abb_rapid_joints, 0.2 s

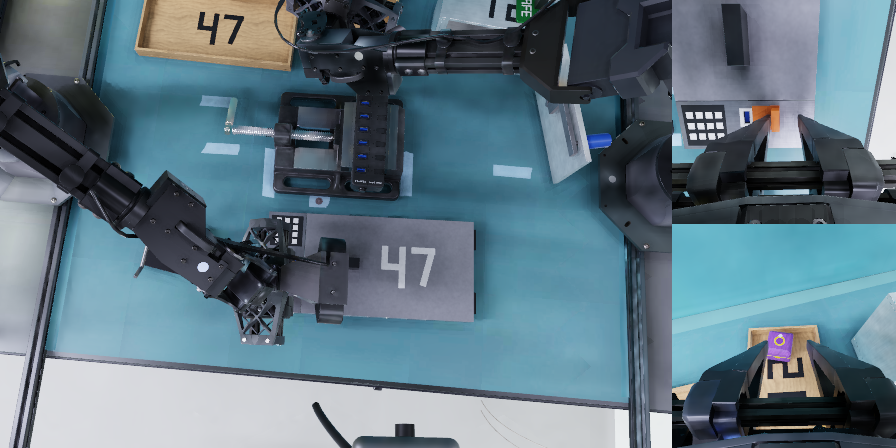R joints -8 45 -22 -60 85 112, 244 13 108, 84 -22 -50, -25 -97 1, 38. L joints -30 15 17 12 43 -40, -197 79 61, 1 -27 -96, -100 -3 0, 25. Camera -250 14 790, 20 1 -98, 8 -100 1
T_ROB_R: MoveAbsJ [-7.7,44.9,-22.5,-60.1,84.8,112.4], vmax, fine, tool0;
T_ROB_R: g_MoveTo 38.3;
T_ROB_L: MoveAbsJ [-30.4,15.5,17.4,11.7,43.4,-40.0], vmax, fine, tool0;
T_ROB_L: g_MoveTo 25.2;

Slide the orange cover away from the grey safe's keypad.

T_ROB_R: MoveAbsJ [-3.5,36.7,-12.1,-59.9,84.2,115.3], vmax, fine, tool0;
T_ROB_R: g_MoveTo 21.7;
T_ROB_L: MoveAbsJ [-32.2,16.8,15.5,12.0,44.3,-41.6], vmax, fine, tool0;
T_ROB_L: g_MoveTo 24.2;
